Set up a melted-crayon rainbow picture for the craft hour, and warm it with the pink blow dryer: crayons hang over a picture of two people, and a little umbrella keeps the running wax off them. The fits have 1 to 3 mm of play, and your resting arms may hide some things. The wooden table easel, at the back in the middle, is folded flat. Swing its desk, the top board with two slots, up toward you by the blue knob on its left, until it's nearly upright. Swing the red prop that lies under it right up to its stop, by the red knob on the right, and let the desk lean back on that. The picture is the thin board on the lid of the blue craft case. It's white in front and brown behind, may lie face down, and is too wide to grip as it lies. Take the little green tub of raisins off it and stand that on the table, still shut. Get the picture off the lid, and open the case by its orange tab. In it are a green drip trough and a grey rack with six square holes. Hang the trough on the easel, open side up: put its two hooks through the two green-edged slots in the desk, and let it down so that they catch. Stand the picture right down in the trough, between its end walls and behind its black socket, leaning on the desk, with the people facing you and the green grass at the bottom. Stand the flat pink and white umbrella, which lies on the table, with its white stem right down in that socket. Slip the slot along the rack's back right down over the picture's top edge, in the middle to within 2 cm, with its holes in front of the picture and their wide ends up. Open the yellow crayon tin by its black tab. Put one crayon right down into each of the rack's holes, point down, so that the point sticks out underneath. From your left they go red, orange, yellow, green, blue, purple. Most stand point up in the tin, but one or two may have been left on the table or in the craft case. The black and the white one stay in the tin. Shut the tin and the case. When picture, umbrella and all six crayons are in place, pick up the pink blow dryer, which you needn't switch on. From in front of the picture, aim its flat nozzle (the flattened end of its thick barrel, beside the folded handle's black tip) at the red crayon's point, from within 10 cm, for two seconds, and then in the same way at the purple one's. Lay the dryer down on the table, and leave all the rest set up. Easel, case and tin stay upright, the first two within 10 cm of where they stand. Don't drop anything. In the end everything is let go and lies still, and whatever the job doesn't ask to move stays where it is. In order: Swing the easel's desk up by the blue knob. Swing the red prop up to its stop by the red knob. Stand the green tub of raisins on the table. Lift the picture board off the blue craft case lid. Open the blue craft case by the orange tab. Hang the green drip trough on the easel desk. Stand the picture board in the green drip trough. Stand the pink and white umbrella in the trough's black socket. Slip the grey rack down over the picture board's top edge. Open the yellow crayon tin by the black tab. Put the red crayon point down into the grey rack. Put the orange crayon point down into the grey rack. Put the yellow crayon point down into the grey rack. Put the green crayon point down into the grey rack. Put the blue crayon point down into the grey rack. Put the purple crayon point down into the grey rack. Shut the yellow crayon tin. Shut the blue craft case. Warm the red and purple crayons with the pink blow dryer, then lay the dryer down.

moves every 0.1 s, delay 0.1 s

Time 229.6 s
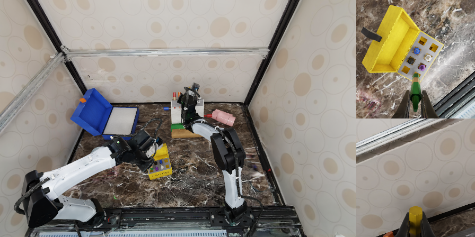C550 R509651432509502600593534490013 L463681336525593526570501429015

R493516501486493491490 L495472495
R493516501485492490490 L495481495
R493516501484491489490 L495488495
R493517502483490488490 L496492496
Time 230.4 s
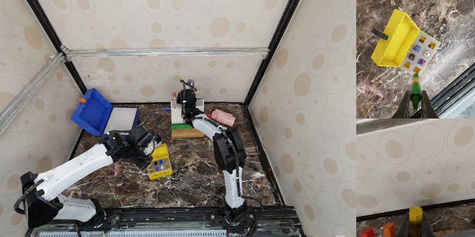C550 R506654434501520598598517495013 L461675335524594525570501429015

R494511503485492488490 L500494499
R494510503485492489490 L499497499
R495511502485492489490 L499497499
R497510501488494492490 L500498500
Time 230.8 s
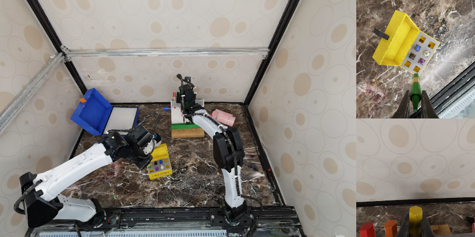C550 R504656435498532595600506500013 L461674335524594525570501429015

R499509499491495495490 L500498500
R500508498494497497490 L500498500
R501505499496498499490
hold
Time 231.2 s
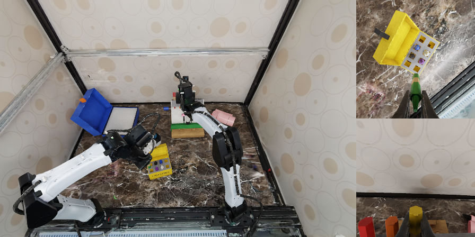C550 R503658435497538592600500503013 L461674335524594525570501429015

hold
hold
R501497501
R501497501
